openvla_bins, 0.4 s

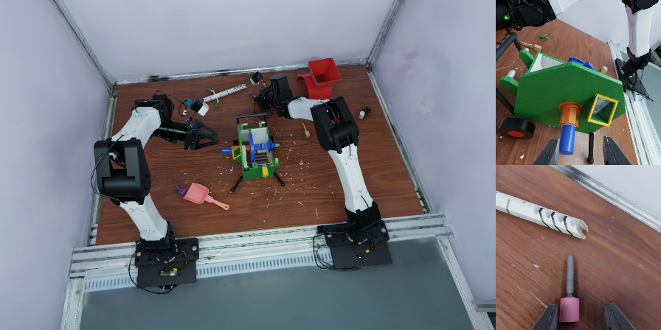R 48 -287 1177, -45 -34 83, 75 -65 15, 36. L -107 -86 894, 95 16 27, 13 59 -80, 34. Camera 936, -2 -46 -89

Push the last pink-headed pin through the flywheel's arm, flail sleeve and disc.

127 128 128 128 128 127 106 128 128 128 128 128 128 99
